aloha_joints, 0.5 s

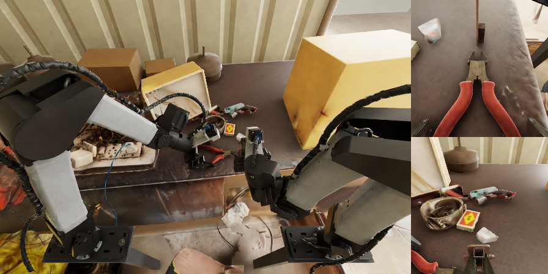R joints 59 99 12 67 53 15, 270 -122 83, 98 8 -21, 8 -100 3, 8. L joints -36 110 48 10 36 35, 275 -8 18, 6 -77 -63, -99 -10 2, 92. Camera -79 4 557, 62 0 -78, 0 -100 0
[-0.620, 1.924, 0.838, 0.183, 0.636, 0.618, 0.99, 1.023, 1.733, 0.214, 1.169, 0.918, 0.254, 0.09]

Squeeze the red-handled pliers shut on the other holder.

[-0.623, 1.943, 0.834, 0.218, 0.632, 0.614, 1.00, 1.043, 1.758, 0.243, 1.144, 0.927, 0.259, 0.00]
